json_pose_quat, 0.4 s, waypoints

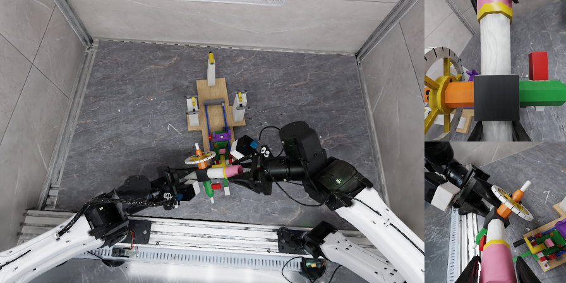R 161 -39 238, 2 83 -56, 95 -19 -25, 42. L 163 69 167, 51 -79 -34, -82 -31 -48, 26. Camera 23 20 829, 34 1 -94, 6 -100 1
{"right": {"position": [0.161, -0.039, 0.238], "rotation": [0.374, -0.719, -0.515, -0.280], "gripper": 0.042}, "left": {"position": [0.163, 0.069, 0.167], "rotation": [0.131, 0.587, -0.571, 0.559], "gripper": 0.026}}

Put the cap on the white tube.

{"right": {"position": [0.161, -0.040, 0.240], "rotation": [0.358, -0.696, -0.547, -0.297]}, "left": {"rotation": [0.130, 0.586, -0.572, 0.559], "gripper": 0.012}}
